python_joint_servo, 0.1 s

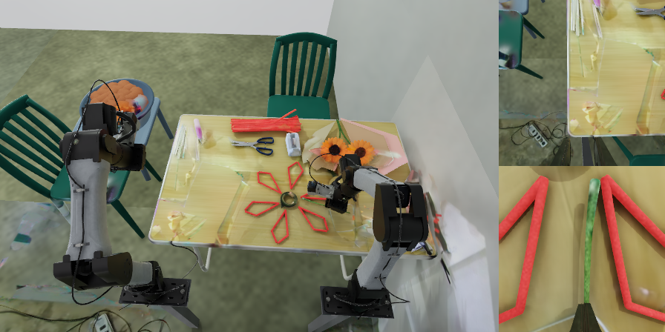R joints 3 104 60 -40 -13 -71, 322 -256 24, 8 24 -97, 96 -27 1, 2. L joints 10 77 101 -85 6 9, 275 339 331, 49 -3 -87, -1 -100 2, 21. Camera -185 1 985, 57 3 -82, 5 -100 -1
right.servo_j([0.048, 1.817, 1.046, -0.707, -0.235, -1.248])
right.gripper.move(0.002)
left.servo_j([0.174, 1.338, 1.754, -1.488, 0.111, 0.151])
left.gripper.move(0.021)

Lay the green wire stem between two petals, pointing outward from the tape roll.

right.servo_j([0.057, 1.815, 1.042, -0.703, -0.248, -1.265])
right.gripper.move(0.000)
left.gripper.move(0.022)
